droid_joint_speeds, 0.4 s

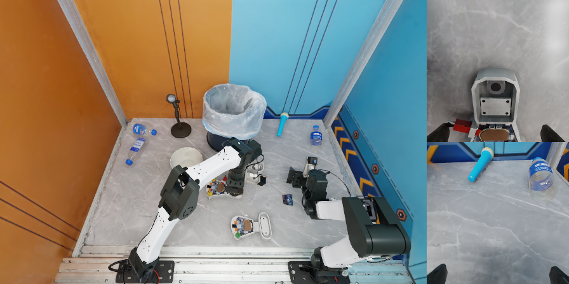R joints 0 88 20 44 8 4, 377 -325 71, 90 -14 -41, -15 -99 0, 93. L joints -48 132 120 -77 -1 53, 306 -27 70, 1 0 -100, -98 18 -1, 83. Camera -123 51 882, 63 1 -77, 1 -100 -1

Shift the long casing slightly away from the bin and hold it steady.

[0.00, 0.00, 0.00, 0.00, 0.00, 0.00, 0.00, 0.01, 0.01, -0.19, 0.29, 0.00, 0.02, 0.12]
